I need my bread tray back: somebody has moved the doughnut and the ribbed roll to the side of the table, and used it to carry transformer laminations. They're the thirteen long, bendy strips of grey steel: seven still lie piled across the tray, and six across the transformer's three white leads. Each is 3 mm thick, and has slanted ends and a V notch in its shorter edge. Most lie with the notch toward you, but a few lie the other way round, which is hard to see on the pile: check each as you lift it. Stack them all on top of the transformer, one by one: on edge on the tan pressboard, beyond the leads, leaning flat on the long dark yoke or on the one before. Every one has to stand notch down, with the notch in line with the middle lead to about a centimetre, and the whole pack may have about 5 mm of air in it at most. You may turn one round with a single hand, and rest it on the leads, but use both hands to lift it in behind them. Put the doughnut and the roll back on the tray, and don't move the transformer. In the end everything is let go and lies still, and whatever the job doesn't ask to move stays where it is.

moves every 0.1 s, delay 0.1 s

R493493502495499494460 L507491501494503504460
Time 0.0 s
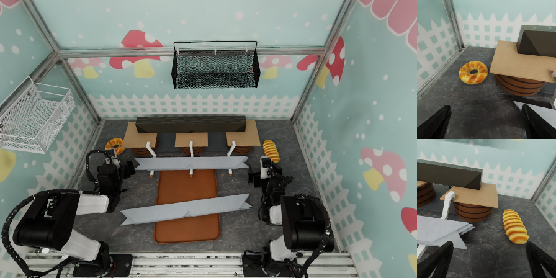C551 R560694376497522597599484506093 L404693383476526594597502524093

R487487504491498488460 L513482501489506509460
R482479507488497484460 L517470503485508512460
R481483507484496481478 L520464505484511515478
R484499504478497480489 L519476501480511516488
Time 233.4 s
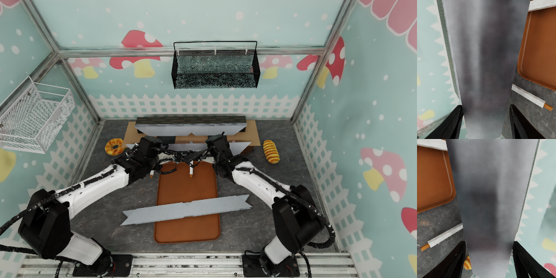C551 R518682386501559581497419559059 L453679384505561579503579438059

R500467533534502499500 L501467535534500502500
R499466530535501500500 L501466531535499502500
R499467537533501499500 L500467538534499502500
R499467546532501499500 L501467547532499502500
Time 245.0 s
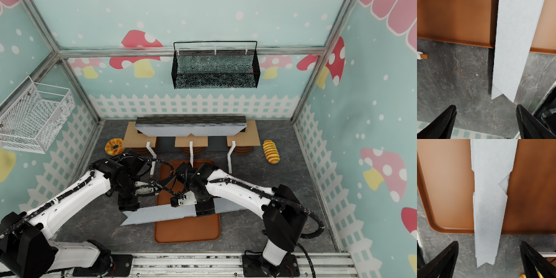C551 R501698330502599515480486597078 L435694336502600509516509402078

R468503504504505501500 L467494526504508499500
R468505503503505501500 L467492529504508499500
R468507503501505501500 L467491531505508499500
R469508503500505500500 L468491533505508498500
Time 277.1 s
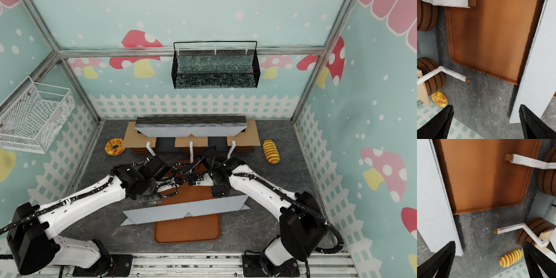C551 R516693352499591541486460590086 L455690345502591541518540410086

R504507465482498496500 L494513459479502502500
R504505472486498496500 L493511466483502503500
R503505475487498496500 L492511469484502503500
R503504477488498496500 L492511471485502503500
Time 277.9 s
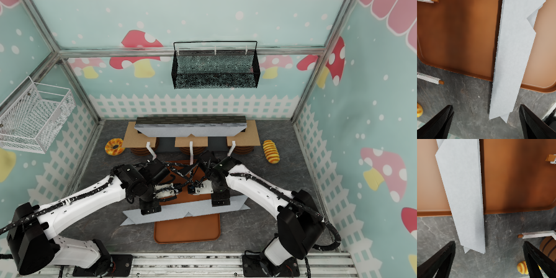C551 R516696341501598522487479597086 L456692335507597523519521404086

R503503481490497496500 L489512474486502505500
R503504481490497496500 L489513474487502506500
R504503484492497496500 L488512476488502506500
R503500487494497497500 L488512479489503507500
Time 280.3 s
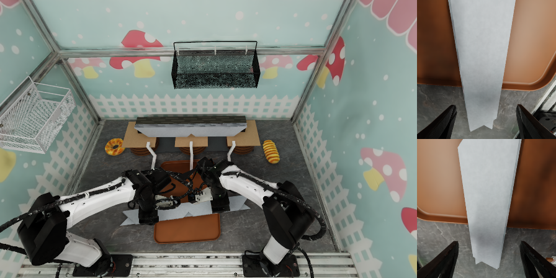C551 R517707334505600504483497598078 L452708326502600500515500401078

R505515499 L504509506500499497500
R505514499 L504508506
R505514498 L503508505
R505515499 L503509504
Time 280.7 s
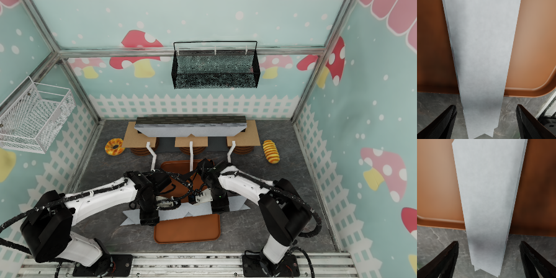C551 R517711334504600503483498598078 L453711326503600499515498401078

R505515498 L502510504
R505512499 L502507504
R505509499 L503503504
R505507499 L503501505
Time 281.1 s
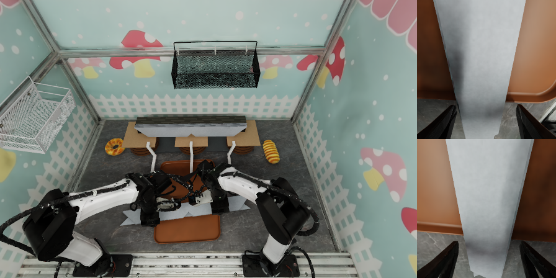C551 R516713335504600503482498598078 L452714326503600499515498401078

R506506498 L503500504
R506506497 L502500504
R505505497 L502500504
R503503499 L501500503
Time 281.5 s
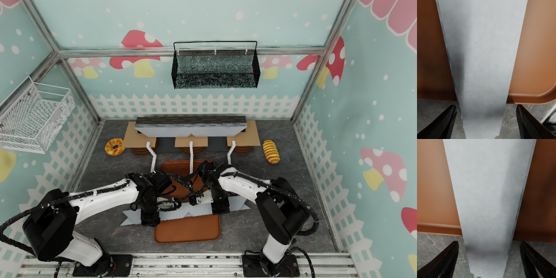C551 R517714334504600503483498599078 L453714327504600499515498401078

L501500503
L501499502
hold
hold
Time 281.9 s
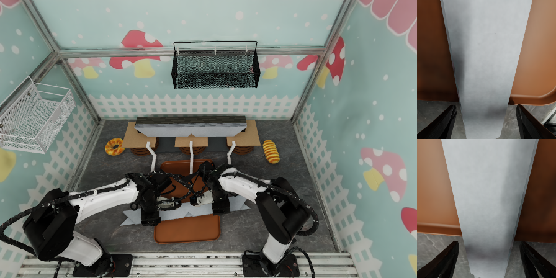C551 R518715334504600502484498599078 L453714327505600499516499401078

hold
R500500499499500500476 L500499501500500500476
R500500499500500500476 L501499501500500499476
R500500499500500500488 L501499501500500500488
R500500500500500500495 L501500500500500500495
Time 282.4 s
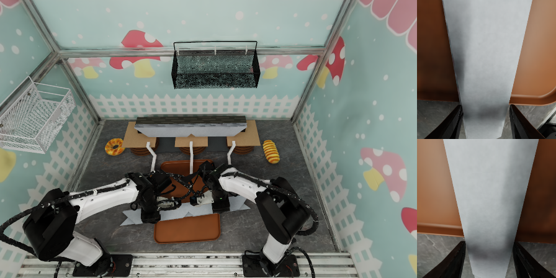C551 R518715334504600502484499599059 L453714327505600499516498401059

R500500500500500500495 L501500500500500500495
R500500500500500500495 L501499500500500500495
R500500500500500500505 L501499500500500500505
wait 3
R500493500 L501492501
R500486500502500500500 L501485501502500500500
R500472501509500501500 L500472502510500500500
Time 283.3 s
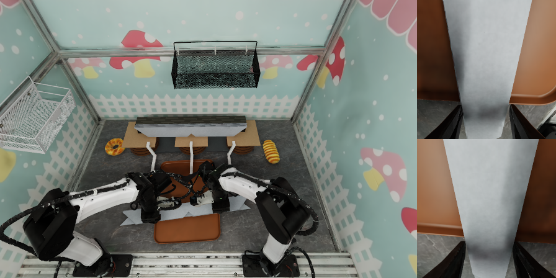C551 R518715334504600502484499599059 L453713327504600499516498401059

R501458502517500502500 L499462502517500502500
R501447511524501504500 L497452512524500502500
R501446518526502504500 L497448521527500503500
R501450531526502502500 L495450535527501504500
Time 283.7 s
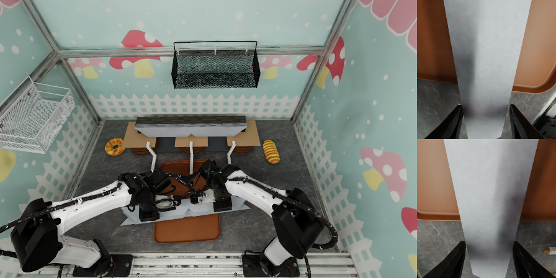C551 R519704335502599516485485598059 L454703328504599513515512402059

R499452540527502502500 L494452544527500505500
R497452548529502502500 L493455552529501506500
R497451552530502504500 L493456557530502505500
R497455552529501503500 L495461560529502504500
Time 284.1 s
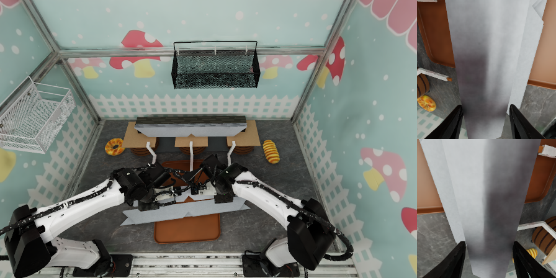C551 R519695344501593536489464593059 L454691338501594534512533406059

R497458553528501502500 L497464560528502503500
R498461550526501501500 L498467557526502502500
R498464550525501501500 L498471558525502502500
R499465551524502500500 L499472559524502502500
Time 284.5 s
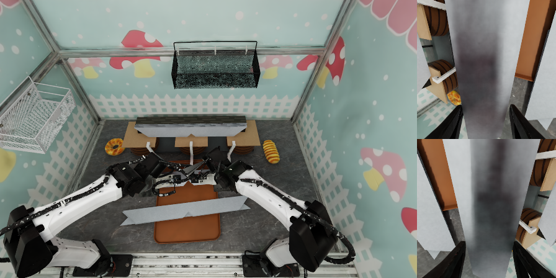C551 R518688356499584554493446584059 L453684352501586552508551415059

R499467552523502499500 L500472559524502502500
R499467553524502499500 L500471559524502501500
R499466554524502499500 L500469560525502501500
R499465554525502499500 L500468560525502501500
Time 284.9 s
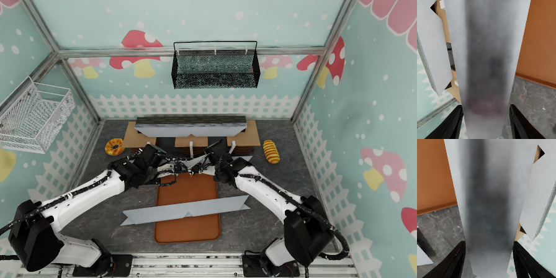C551 R519685370499574567496433574059 L454682368503576565504565424059

R499464554526502499500 L500467560527502501500
R498463555528502499500 L500466561528502501500
R498463549527502498500 L500466554527501501500
R498464544529501498500 L500468547529500501500
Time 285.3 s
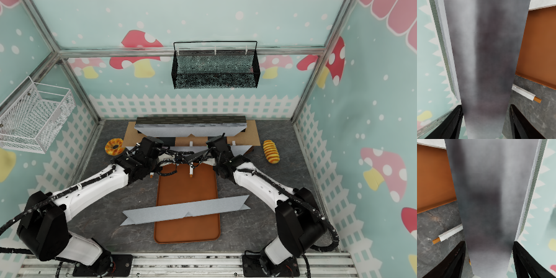C551 R519683382501564577498423564059 L454679381504566575502575434059

R498465540531501498500 L500469541532500500500
R499468534533501498500 L499471534534500500500
R498469530534501499500 L498471529535500500500
R498469536534501499500 L498471535534499501500
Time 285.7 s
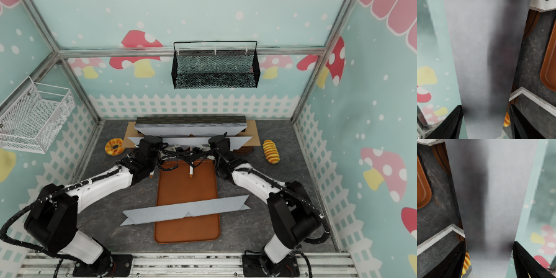C551 R519681392502546589498411546059 L454678391505548587501587452059

R497468544533500499500 L498469543533499501500
R496476548527500499500 L499477547527499500500
R496483546521499498500 L499484544521500500500
R496483544518499498500 L499484542518500500500
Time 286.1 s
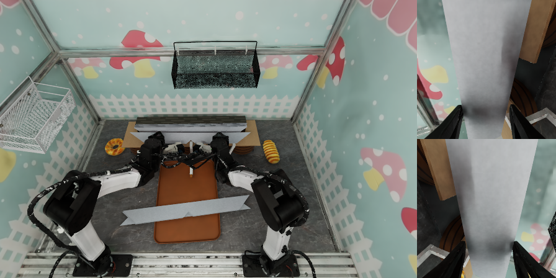C551 R519686404503529596499404529059 L454683403504532595501595468059

R496474533516499498500 L499475530516500500500
R496479524514499498500 L499480521514501500500
R496484518512499498500 L499485515512500500500
R496490517511499498500 L498491515511500500500
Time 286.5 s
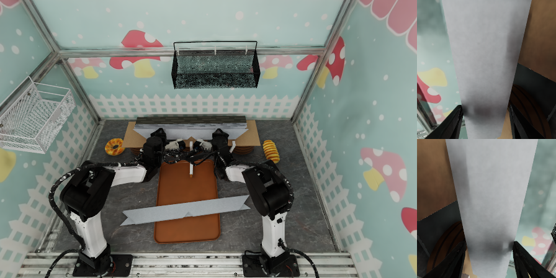C551 R519689412502524597499403524059 L453686411504527596501596473059

R497492516510500498500 L499493513510500500500
R497488514510500498500 L499489511510500500500
R497486513510500499500 L499486510510500500500
R498489512508500499500 L500487509509500501500
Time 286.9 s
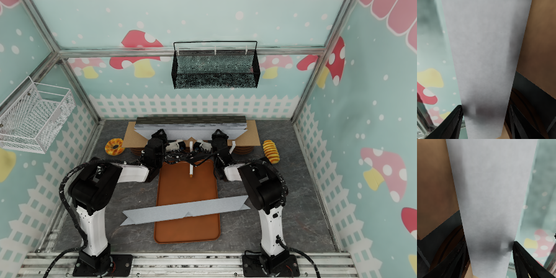C551 R518693415502522598498402522059 L453691414503525597501597475059

R498489510507500499500 L500488507508500500500
R498492510506500499500 L500490507507500500500
R498494510505500499500 L499493507506500500500
R498497510505500499500 L499496507505500500500
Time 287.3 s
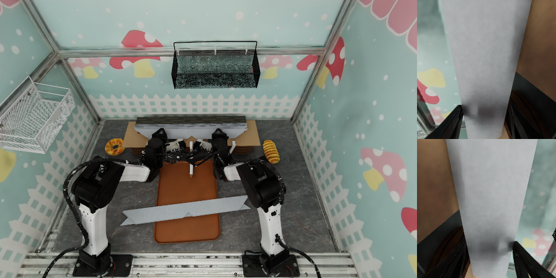C551 R518693417502519598498402519059 L453691416503522598501598478059

R498498509504500499500 L499497506505500500500
R498498507503500499500 L499497504504500500500
R498498506 L499497503503500500500
R498498505 L499497502
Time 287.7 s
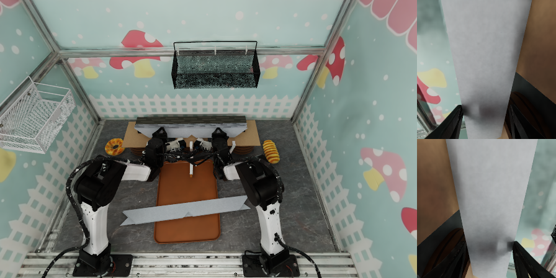C551 R518693418502517599498401517059 L453691417503520598501598480059

R498498505 L499497502
R498498505 L499497502
R498498504 L499497501
R498498502 L499497501
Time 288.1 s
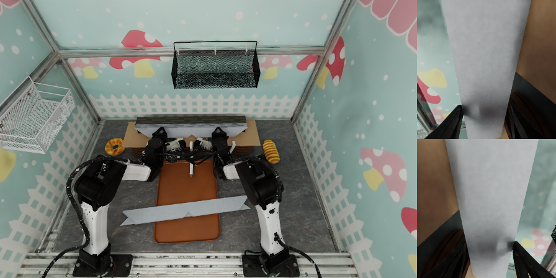C551 R518693419503516599498401516059 L453691417503519598502598481059

R499498500 L499497501
R499498500 L499497501
R500498500 L500497501
L500497501
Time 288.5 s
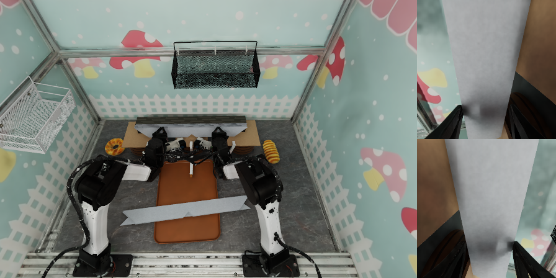C551 R518693420503516599498401516059 L453691418503519598502598481059

R500498500 L499497501
L500497500
L500497500
L500497500
L500497500
L500497500
L500497500
L500497500
L500498500
L500498500
L500498500
L500497500
L500498500
L500498500
R500499500501500499528 L500498500501500500528
R500499500501500499528 L500498500501500500528
R500497500501501503516 L499500500500500499517
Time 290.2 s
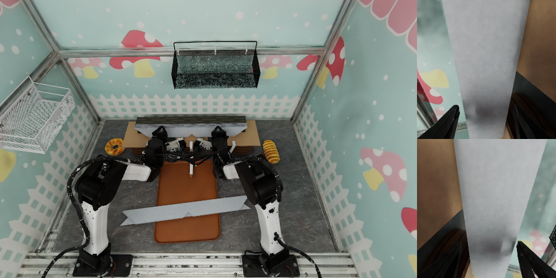C551 R519693420503516599493402516078 L453690418504517598499598483078

R500496501502501506500 L500502499
R500496501502501507500 L500504499
R500496501502501507500 L500503499498499498500
R500496501502501506500 L500504499498499498500
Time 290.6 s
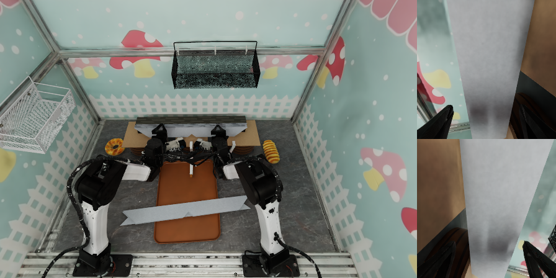C551 R519694420503516599492402517086 L453689418504516599499599484086

R500496500502501504500 L500503499
R500497496 L500504494
R500498491 L500503490
R501498482499500500500 L500501481
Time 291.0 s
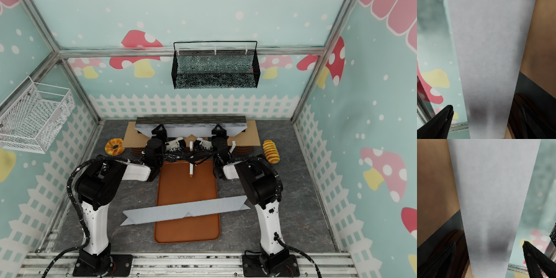C551 R518693420503515599497401515086 L453690418504517598501598483086

R501497474 L499497474498500500500
R500484465492500500500 L501482466493500499500
R501468462487501501500 L503466463488499498500
R502466458482501500500 L503465458483499497500
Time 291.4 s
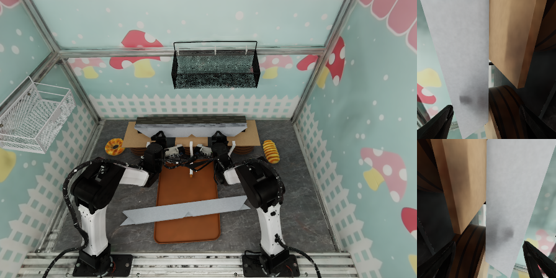C551 R518694411501523597497403523086 L453691409504527596500596473086

R505479454478502499500 L500479452478498499500
R506505463479502496500 L497503462480498501500
R506521462476501494500 L496518460478497503500
R506523460476499494500 L495520456478496503500
